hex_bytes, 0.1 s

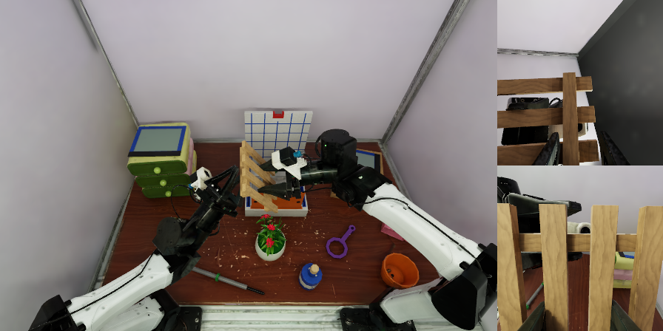R 28 515 376, -97 22 3, -2 -20 98, 54. L -29 470 356, 60 -50 63, -48 -85 -22, 37. Camera 883, -1 78 63, 100 1 0

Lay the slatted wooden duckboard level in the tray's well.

8008008008008008008557FC7DD7BE8457C687E90C
